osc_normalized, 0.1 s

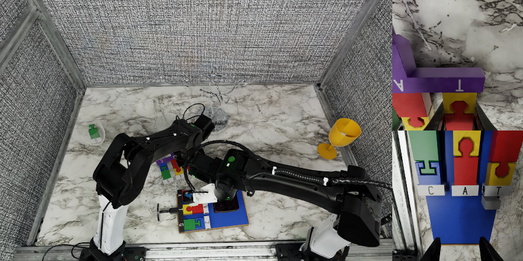R 141 -32 108, -1 3 -100, 100 8 0, 45. L 324 67 22, 12 3 -99, 34 -94 1, 30. Camera -92 49 844, 57 -1 -82, -2 -100 0

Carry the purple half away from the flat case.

[-0.002, -0.003, -0.002, 0.000, 0.000, 0.000, 0.02, -0.003, 0.002, 0.007, 0.007, 0.000, -0.004, 1.00]
